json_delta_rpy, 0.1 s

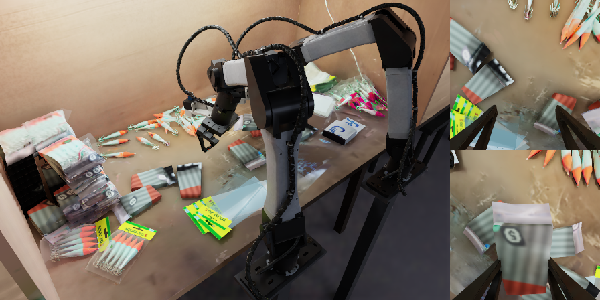R 374 -38 78, 22 27 -94, 78 -63 0, 60. L 374 145 93, 27 13 -95, 39 -92 -1, 88. Camera -257 588 705, 61 -47 -65, -61 -79 -1

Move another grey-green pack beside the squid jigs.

{"right": {"position": {"x": 9.9, "y": 22.2, "z": 0.2}, "rotation": {"roll": 0.2, "pitch": 0.1, "yaw": 2.1}, "grip": 0.53}, "left": {"position": {"x": 5.8, "y": 20.4, "z": -4.5}, "rotation": {"roll": 0.1, "pitch": 0.0, "yaw": 5.7}, "grip": 0.95}}
